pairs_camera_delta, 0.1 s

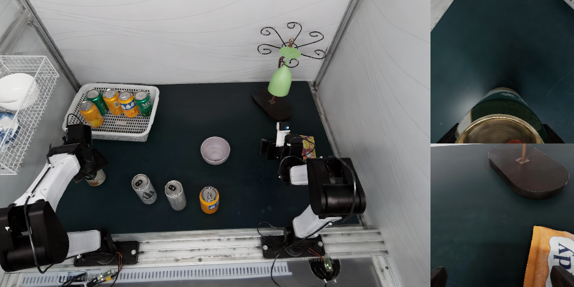R 234 -9 994, -11 -46 88, 99 -3 11, 89. L -447 88 886, -34 24 91, 75 -51 42, 66. Camera 892, 0 -54 -84

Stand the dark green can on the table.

R: position x=+0 y=+0 z=+0 rotation rx=+0.0 ry=+0.0 rz=+0.0 | L: position x=-3 y=-14 z=+0 rotation rx=+6.5 ry=-0.6 rz=+1.1 grip=-16
